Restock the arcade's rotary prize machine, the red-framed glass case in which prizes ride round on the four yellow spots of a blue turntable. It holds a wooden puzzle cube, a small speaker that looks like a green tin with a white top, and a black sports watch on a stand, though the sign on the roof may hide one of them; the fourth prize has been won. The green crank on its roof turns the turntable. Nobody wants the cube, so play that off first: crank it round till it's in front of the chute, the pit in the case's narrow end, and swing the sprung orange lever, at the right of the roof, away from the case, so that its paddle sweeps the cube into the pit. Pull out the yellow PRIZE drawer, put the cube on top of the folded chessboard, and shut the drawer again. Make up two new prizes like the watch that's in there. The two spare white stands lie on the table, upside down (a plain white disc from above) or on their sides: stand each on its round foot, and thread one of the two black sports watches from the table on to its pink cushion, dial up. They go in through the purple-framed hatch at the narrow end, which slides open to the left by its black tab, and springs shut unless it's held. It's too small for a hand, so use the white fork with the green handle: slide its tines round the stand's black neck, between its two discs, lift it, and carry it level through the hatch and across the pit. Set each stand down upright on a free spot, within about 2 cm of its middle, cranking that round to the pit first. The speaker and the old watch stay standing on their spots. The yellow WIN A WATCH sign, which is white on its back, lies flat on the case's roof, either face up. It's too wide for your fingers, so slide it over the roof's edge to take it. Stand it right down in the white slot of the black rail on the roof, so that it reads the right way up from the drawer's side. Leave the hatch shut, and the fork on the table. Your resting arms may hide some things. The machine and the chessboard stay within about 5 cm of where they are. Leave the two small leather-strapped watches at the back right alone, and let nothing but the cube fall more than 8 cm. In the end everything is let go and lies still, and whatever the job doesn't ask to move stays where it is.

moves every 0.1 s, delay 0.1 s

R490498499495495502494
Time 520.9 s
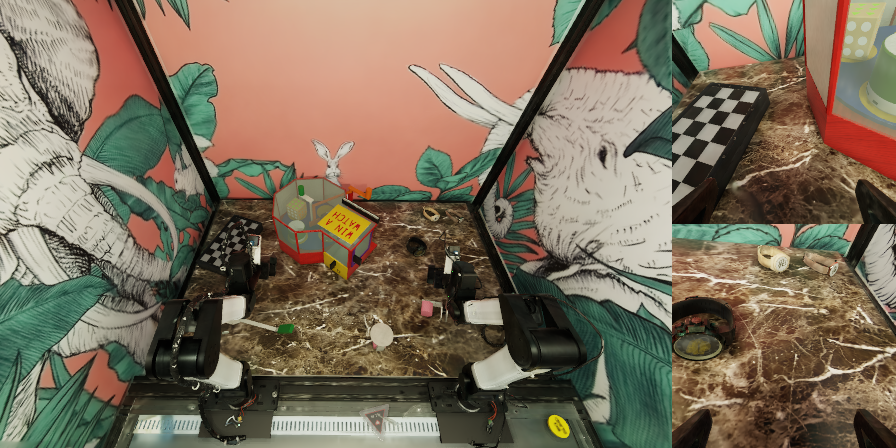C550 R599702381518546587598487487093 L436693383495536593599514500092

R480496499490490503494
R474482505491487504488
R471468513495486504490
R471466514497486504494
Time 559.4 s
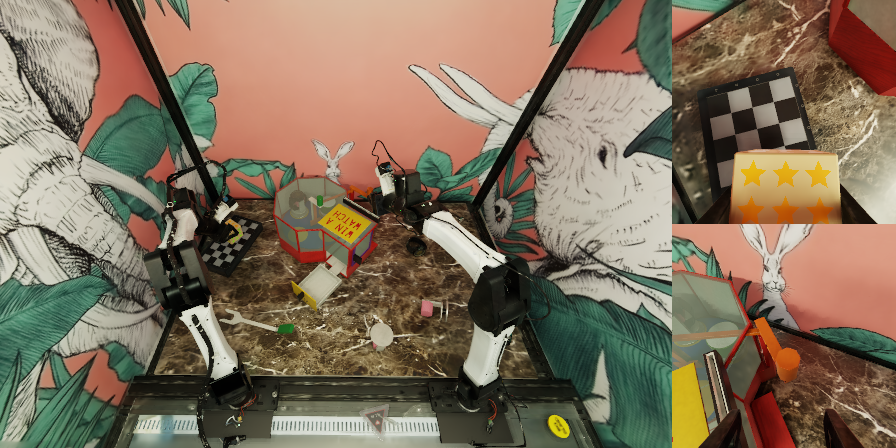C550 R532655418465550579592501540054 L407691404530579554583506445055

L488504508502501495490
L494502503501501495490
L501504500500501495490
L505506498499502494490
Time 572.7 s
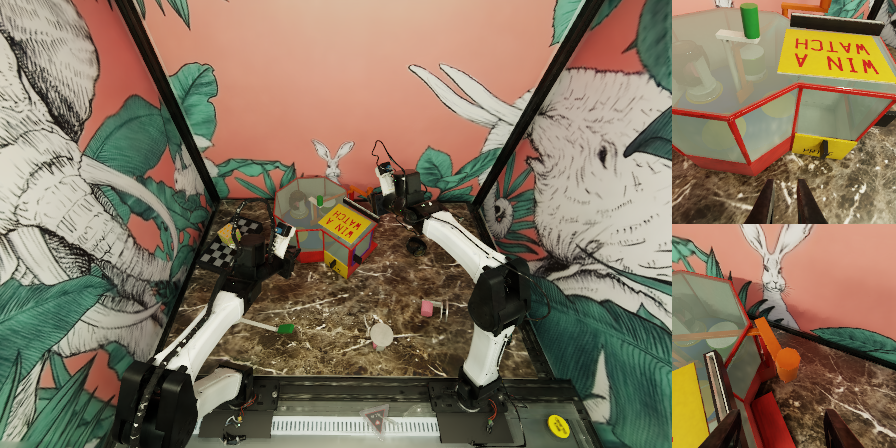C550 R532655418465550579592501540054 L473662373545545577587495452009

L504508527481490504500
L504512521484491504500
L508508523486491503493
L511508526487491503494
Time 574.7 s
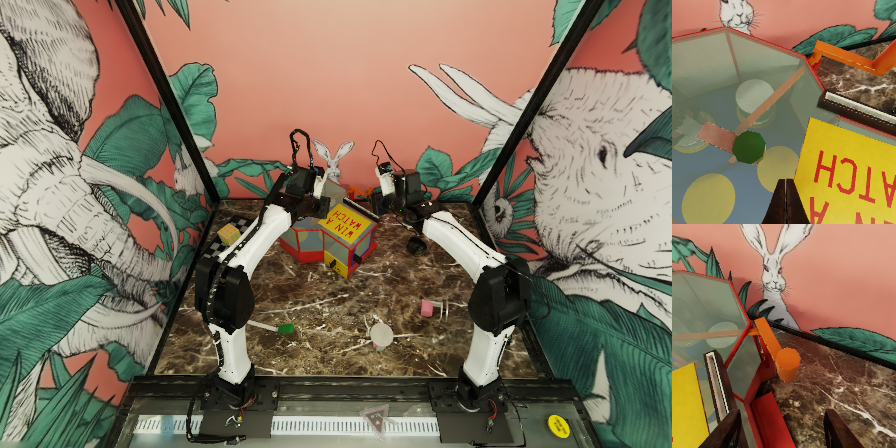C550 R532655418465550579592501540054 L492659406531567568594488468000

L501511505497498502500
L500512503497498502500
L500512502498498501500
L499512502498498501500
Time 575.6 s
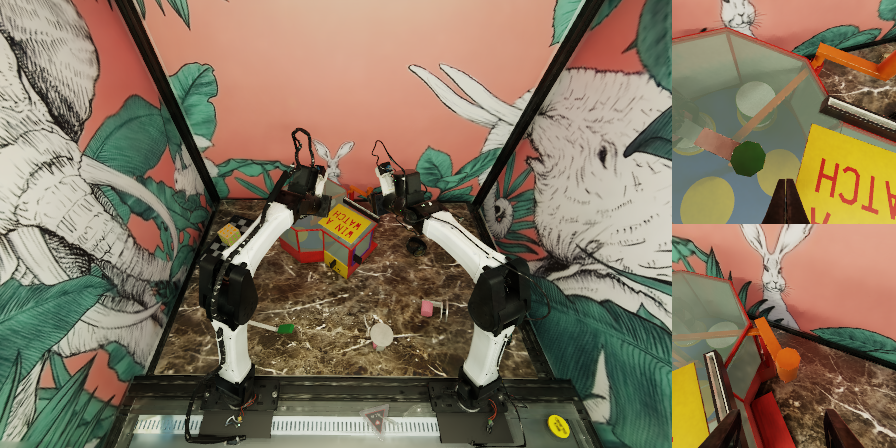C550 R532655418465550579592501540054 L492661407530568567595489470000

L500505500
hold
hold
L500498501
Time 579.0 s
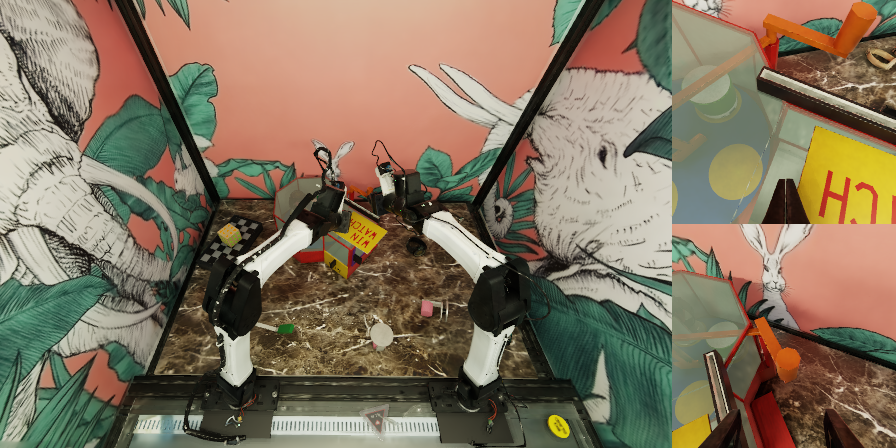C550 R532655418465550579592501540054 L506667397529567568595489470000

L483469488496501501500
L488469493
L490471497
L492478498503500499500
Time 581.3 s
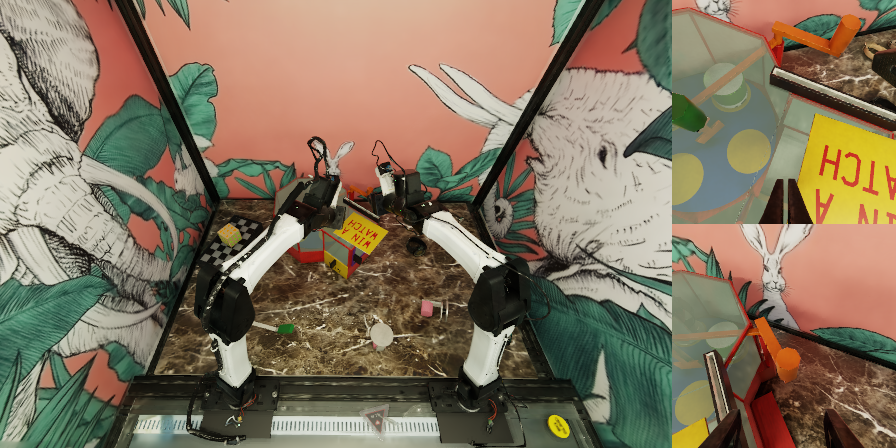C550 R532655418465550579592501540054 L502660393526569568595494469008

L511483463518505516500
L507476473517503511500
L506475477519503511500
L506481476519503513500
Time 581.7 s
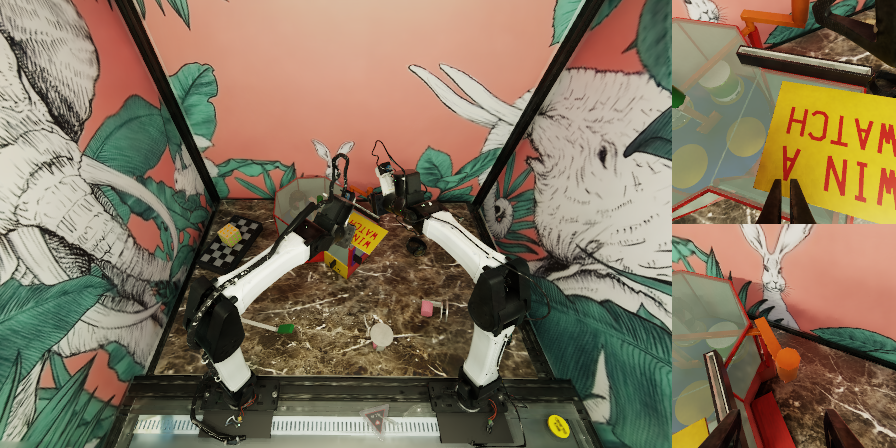C550 R532655418465550579592501540054 L508658380523562575591514461005

L507487472519505516507
L511486471520506517507
L509485478522506516508
L506486483522505516505
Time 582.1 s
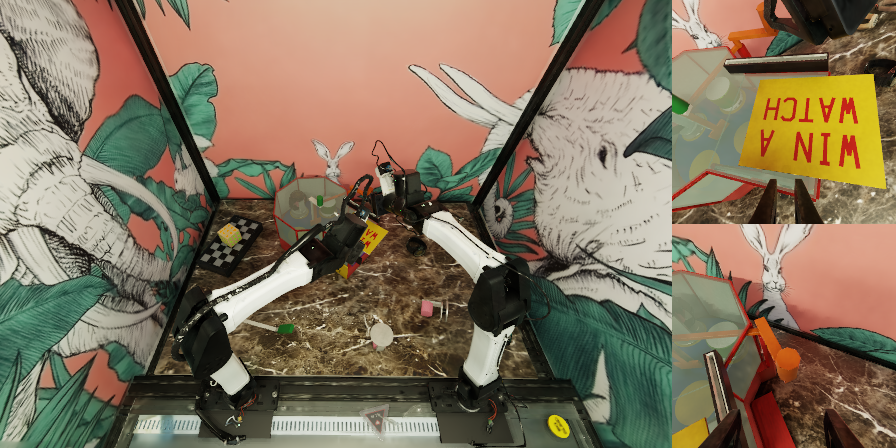C550 R532655418465550579592501540054 L512658370521554581583533456013

L504488488522505516506
L504488491522505515500
L504489493522505515506
L505489494523505515500
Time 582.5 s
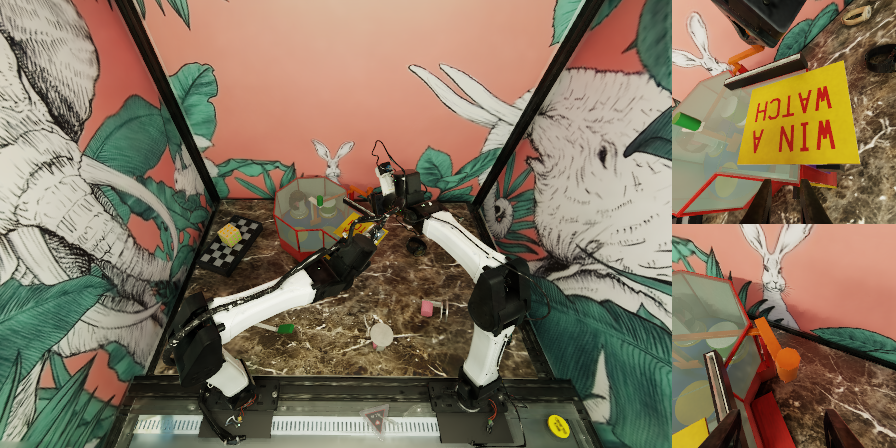C550 R532655418465550579592501540054 L515660366520543588571555456020

L505488495523506514506
L505488495523506514500
L505487497522506513506
L505486497523506513500
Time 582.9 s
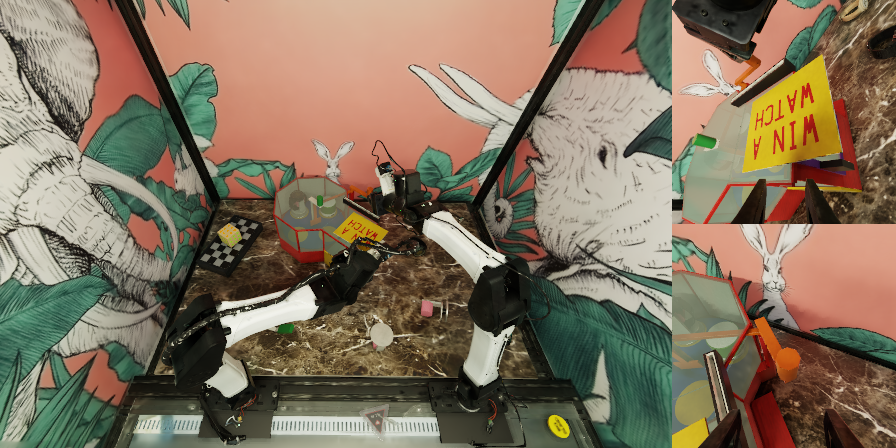C550 R532655418465550579592501540054 L517663364522531593555575462027

L505488498522507513506
L505491498522507513500
L506492498522507513500
L508494498522507514500
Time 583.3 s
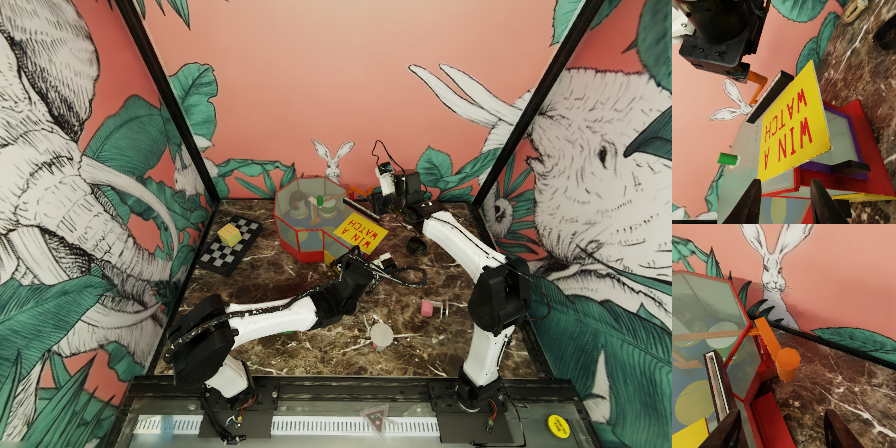C550 R532655418465550579592501540054 L517663363526517595539588473032

L509498498521508515500
L508500498521508516500
L508502497520509515500
L508502497519508514500
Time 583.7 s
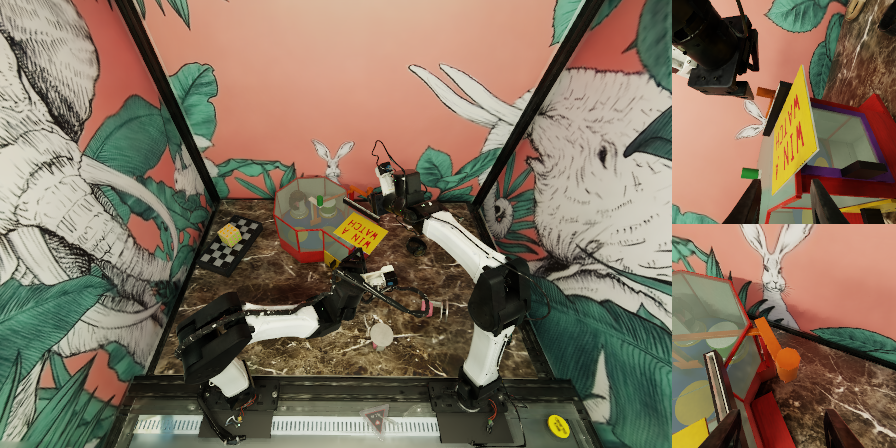C550 R532655418465550579592501540054 L518666363531506595519597488032

L506499498515507510500
L504497498511505506500
L502497498508504504500
L502502499506503503500
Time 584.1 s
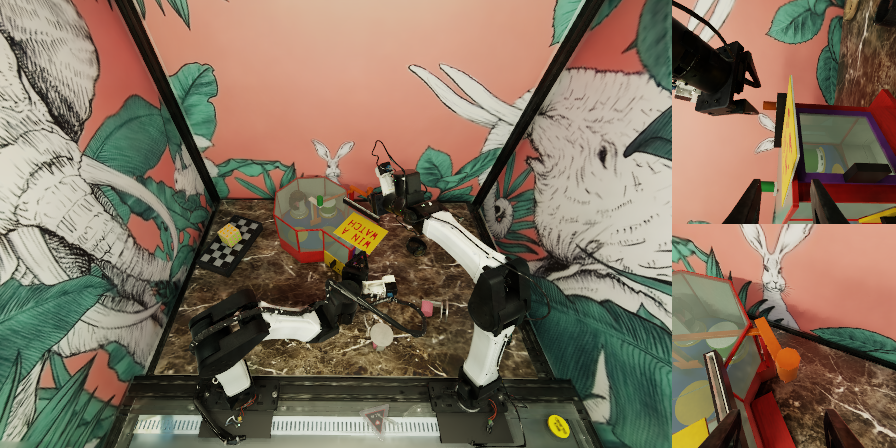C550 R532655418465550579592501540054 L520667363536498593507600499032

L501509499504503504500
L500512500503503505500
L499509500503502504500
L499505500502502501500
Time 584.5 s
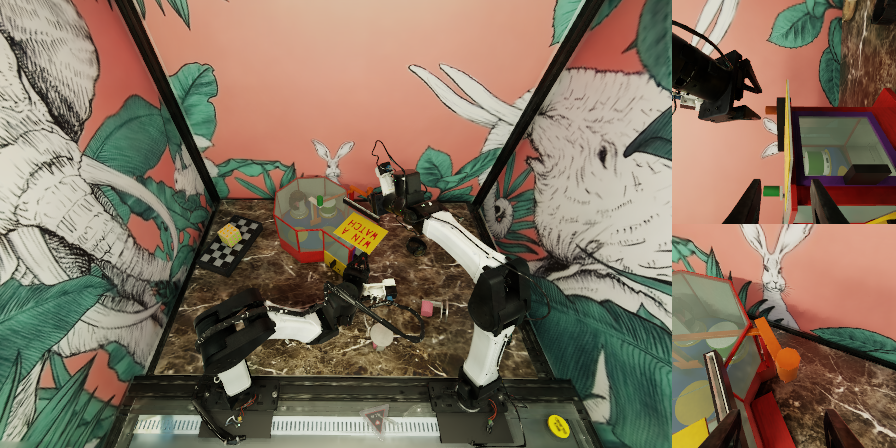C550 R532655418465550579592501540054 L520669363538498593501600501032

L499503500
L498502500
L498503500
L498503500
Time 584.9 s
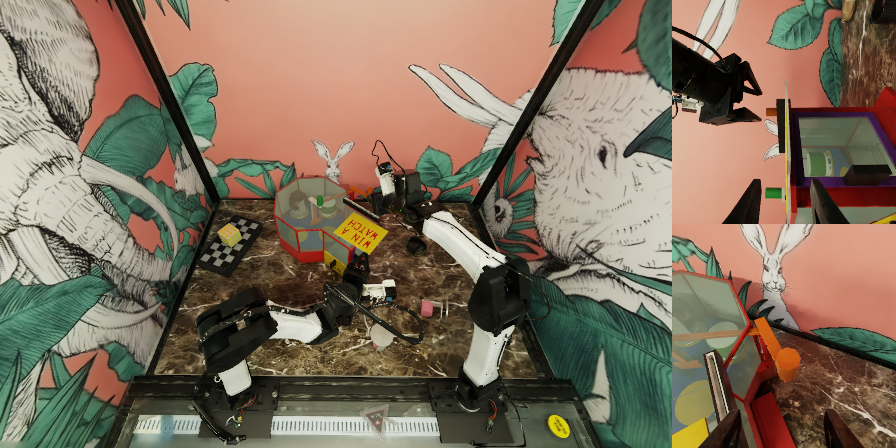C550 R532655418465550579592501540054 L520669363539498592502600502032

L499503500
hold
hold
hold
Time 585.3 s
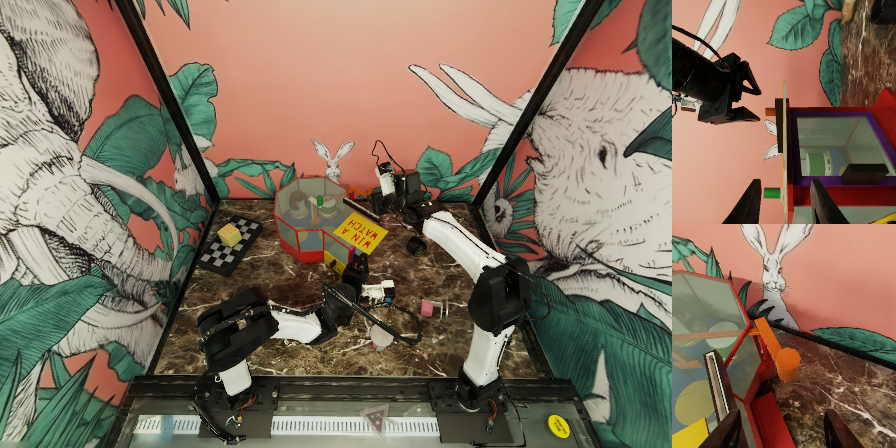C550 R532655418465550579592501540054 L520670363539497592502600502032

hold
hold
hold
L502502509
L506502517499501501500
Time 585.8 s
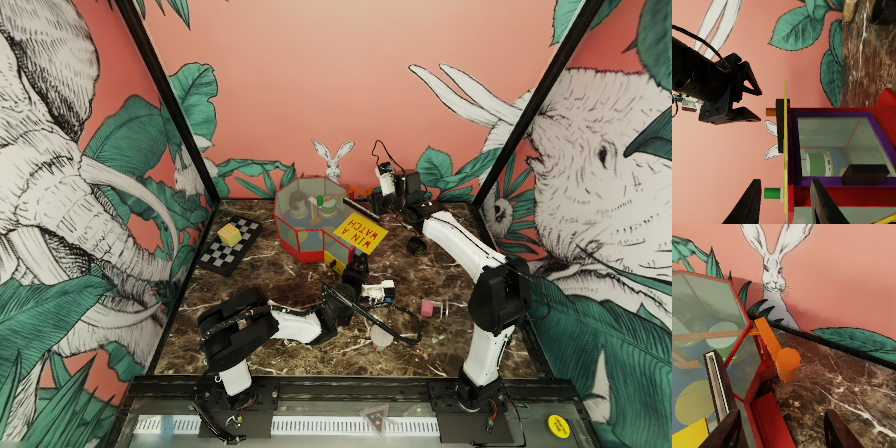C550 R532655418465550579592501540054 L520671364539498592502600502032

L508500526
L512493529501501499500
L513492522
L512495515
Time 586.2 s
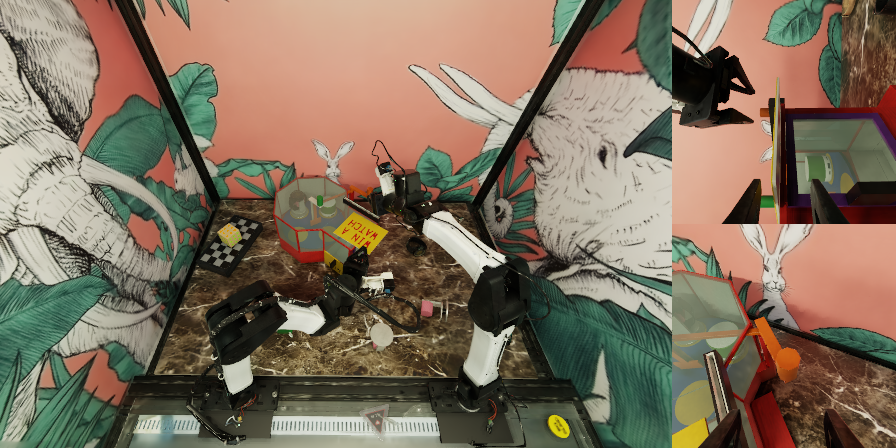C550 R532655418465550579592501540054 L521671372538497592502600502032

L510496509
L508494509500500500500
L506493507
L505494505
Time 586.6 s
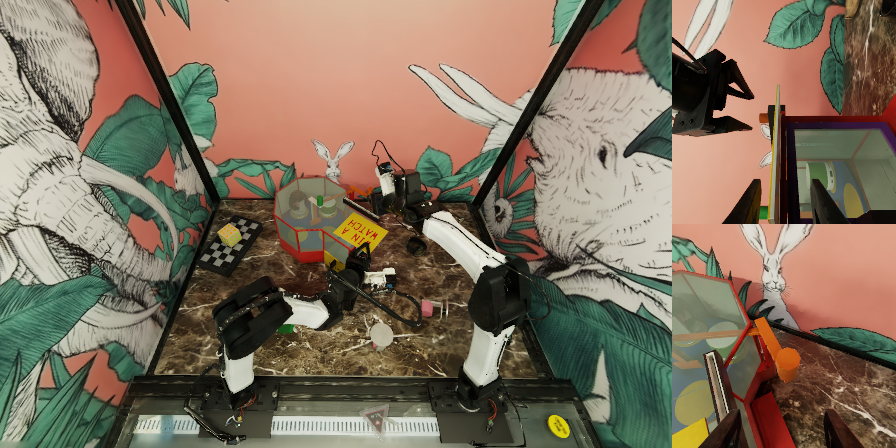C550 R532655418465550579592501540054 L523671374539497592502600502032

L503497503
L503497503
R515500505500503500500 L503497503500500500467
R529500510500506500500 L503497503500500500467
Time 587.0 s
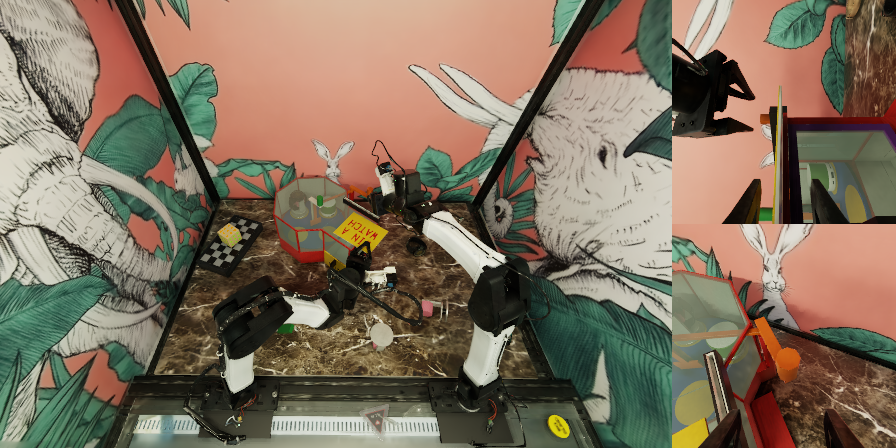C550 R533655418466550580592501539054 L524669375539496592503600503008

R527500509500506500500 L503497502500500500487
R533498511501507500500 L500508500498500503500
R533496511502506499500 L500503500
R537494514503507499500
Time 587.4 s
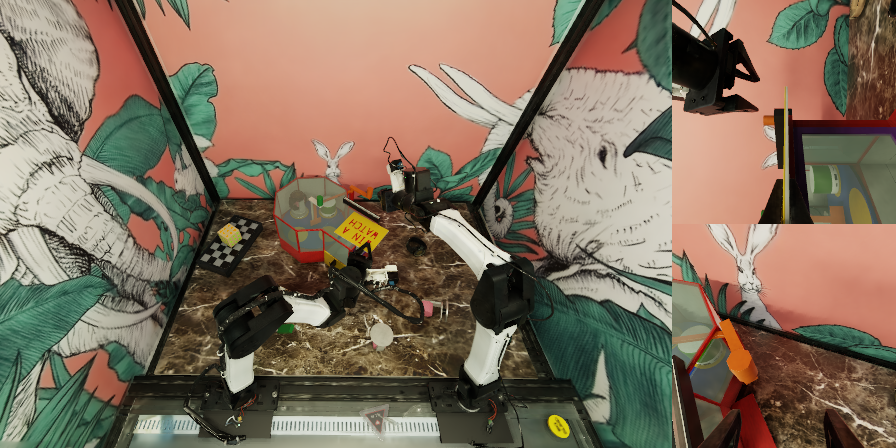C550 R545655423472550582595501531054 L524669375539497592502600503003

R529493511503505499500
R527490505507503497500
R523486499511500494500
R512485483515495489500
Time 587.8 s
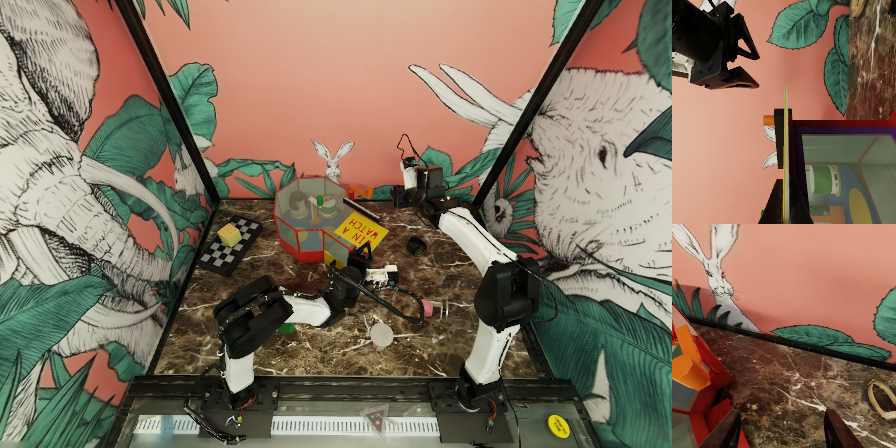C550 R555656424478548585596496527054 L524669375539497592502600503003

R503477470518491486500
R495468462522488485496
R492463462525487484500
R488466463525486484495 L505495497498504502498
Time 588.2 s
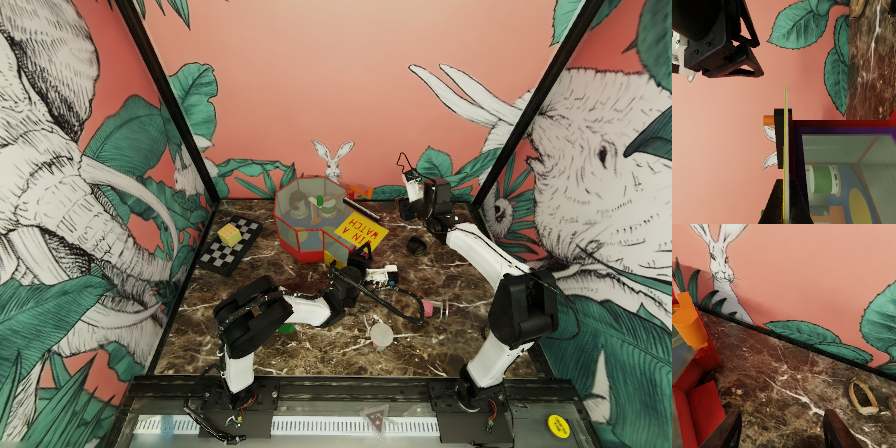C550 R555654414476541588592481534051 L524669375539497592502600503003

R487472465524486483500 L511487495497509503498
R487475466523486483500 L506476495497516503498
R487476466522485483500 L499467495498522502498
R486476467522485483495 L487460498499526499498
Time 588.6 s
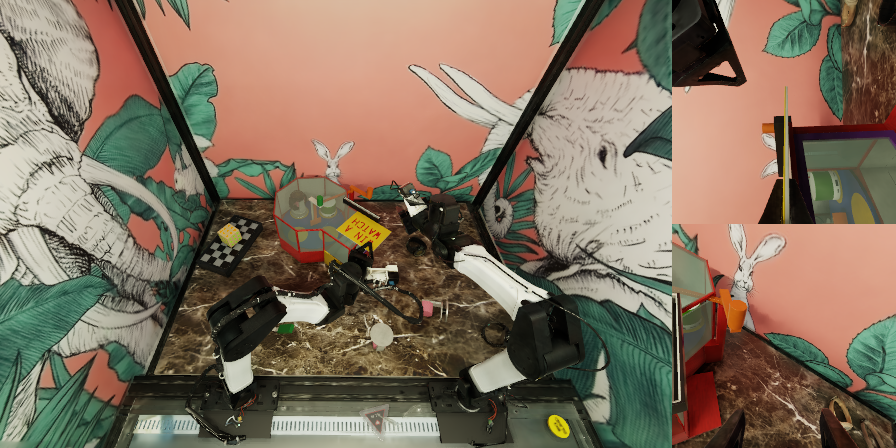C550 R551649402468528591580457541048 L523667376549504587496600497003

R485476468522485484495 L480454498501528496498
R487480476518489488500 L488459495503525495498
R487482478517489488500 L490458492504526494498
R487483477517489487500 L489460491503527495498
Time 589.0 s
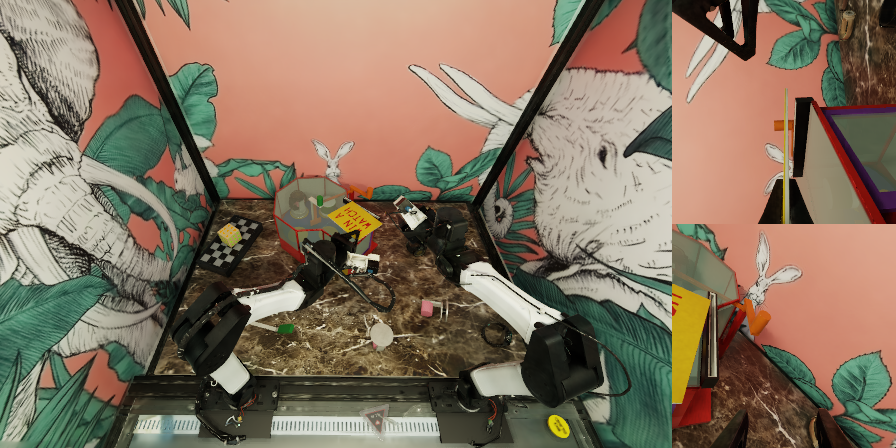C550 R548644395461519590568440542045 L515659379564506576498600494003

R489487478514490489500 L491462490504524496498
R488485477514489489495 L484453495506521495498
R488485478515489489495 L485446495508521494498
R488488478514490489500 L485446496508520494498
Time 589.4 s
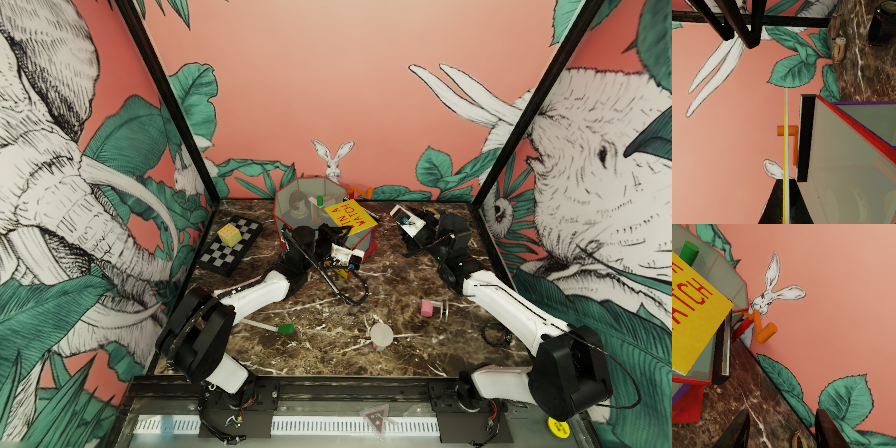C550 R545642389455513588557428540041 L508654381576506564499600492003

R487489478514489489500 L480445500510516494498
R486489478515489488500 L480447502510513495498
R487489479514490489500 L482450502510510496498
R485489477516488487500 L490459498497507487498
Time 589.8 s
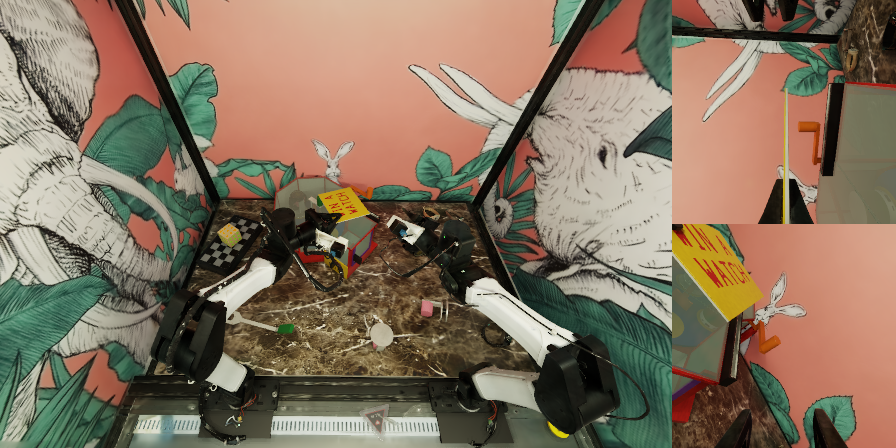C550 R541640383448509585545418536041 L500644386581501558502600494003

R484488475517487486500 L499471493483506479498
R482489474519486484495 L504480491466505469498
R480489474519485483495 L504481492455503463498
R480489475520485483500 L503481494449501458498
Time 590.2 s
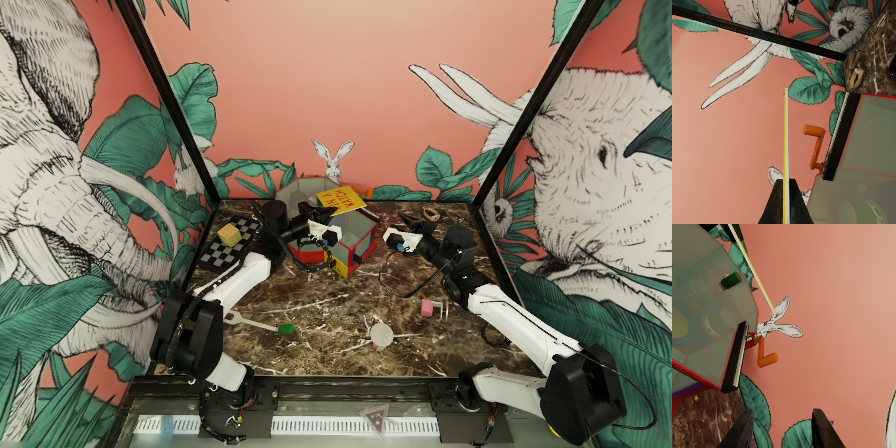C550 R535637377438504579528408527036 L501643384582500557527588461003

R481491477519485483500 L502480495448501458498
R485493482515489487500 L502479495461501466498
R486494484513490489500 L502478495466501469498
R488493485512491490500 L501478496469500472498
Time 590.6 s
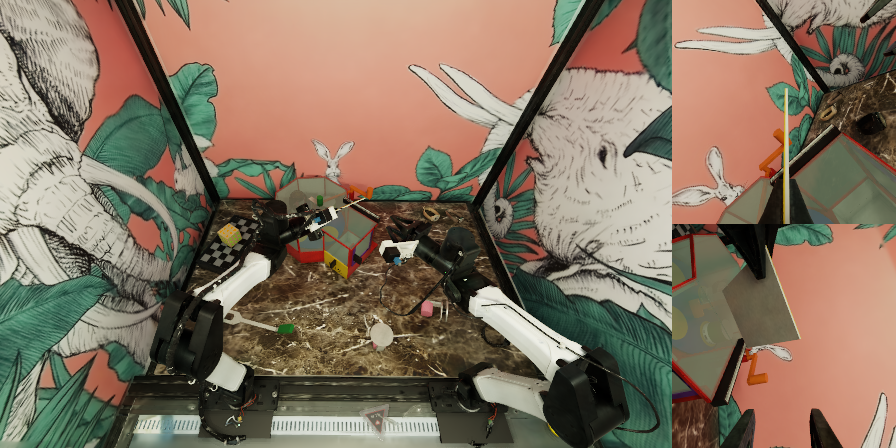C550 R531635373431503573514403517036 L502642383581501558548554431003

R489493486511491491500 L501478496472500473498
R490492487510492492500 L501478496477500477498
R490490488509493494500 L501478496476500476498
R490488489509494494500 L501481495472501475498
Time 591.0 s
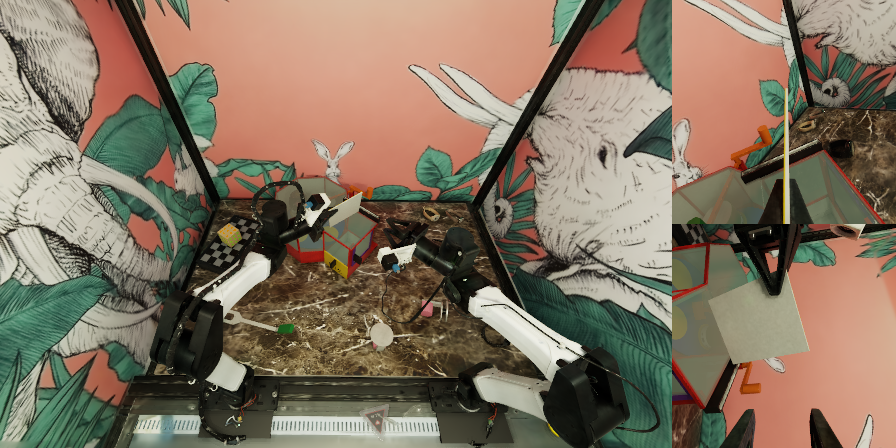C550 R528636370427503568505401510036 L502640383581501559558520421003

R491486490509494495500 L501483495469501473498
R493487491508495496500 L501484495474501477498
R495490492505496497500 L501485495466501472498
R496492493503497498500 L501485495458501466498
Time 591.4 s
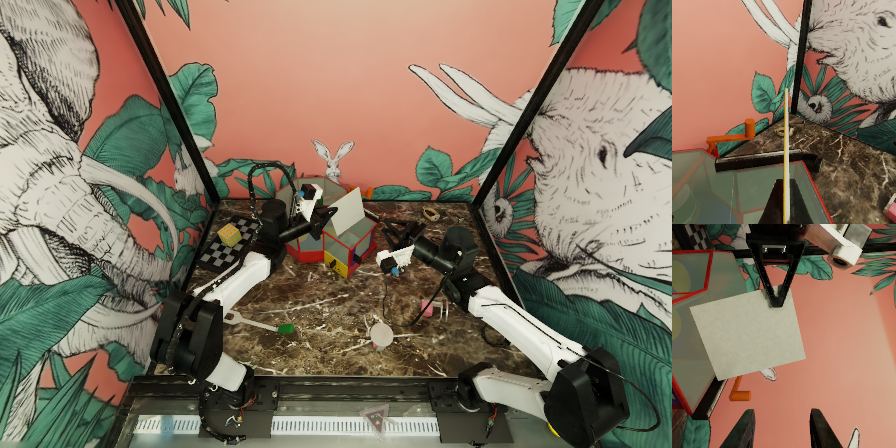C550 R527634369425502566500400503036 L502639383580502560559480422003

R497492494502498499500 L501484495450501460498
R497492495 L501483496446500457498
R497492495 L501482496444500456498
R498492495 L501482496444500455498
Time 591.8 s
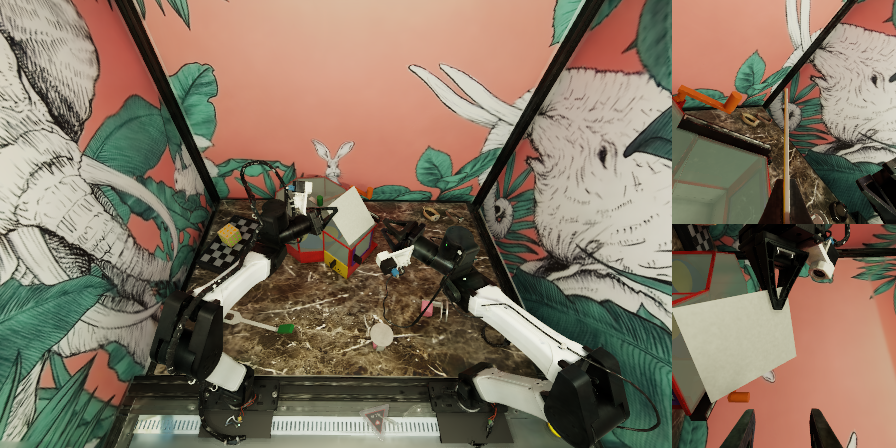C550 R526634368424503565499400503036 L502638383580506560542424451003

R499493496 L501481496448500458498
R500495497 L501481496453500461498
R500497498 L501481496470500472498
L501481496485500482498
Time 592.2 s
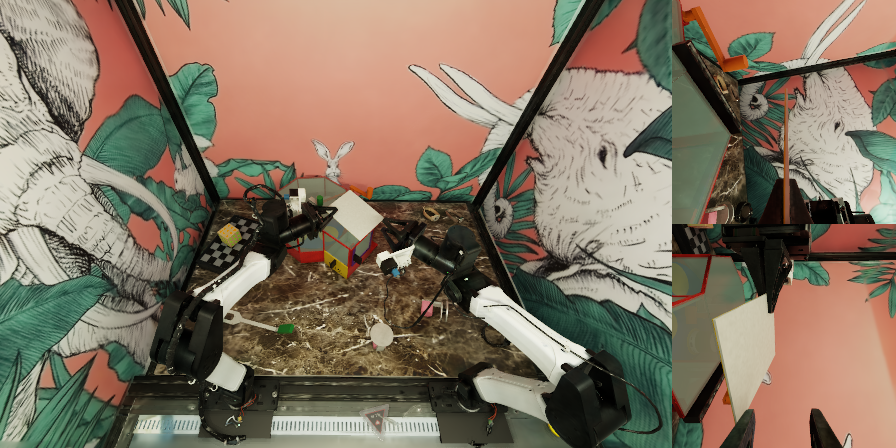C550 R526632367423501564499400502036 L501637385581509558509400502003

L501481496496501490498
L501481496502501494498
L501481496505501496498
L501481496506501497498
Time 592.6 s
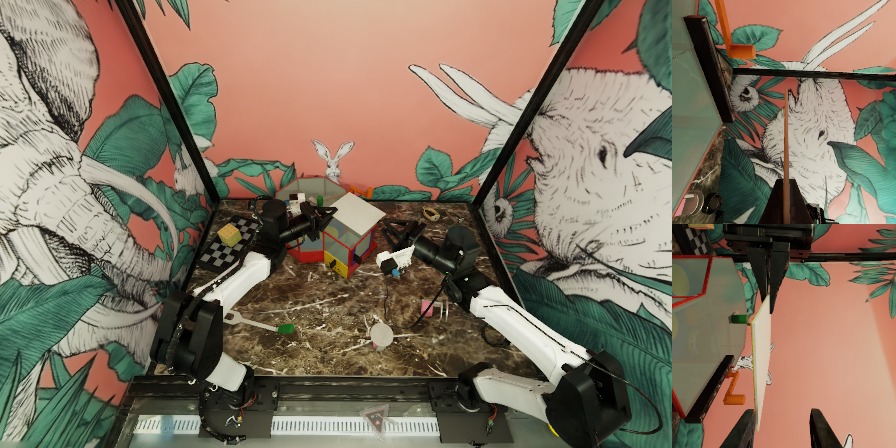C550 R526632367423502564499400502036 L501637385581509558504401509003

L501481496507501498498
L500483497507501498498
L500485497506500499498
L500487497505500499498
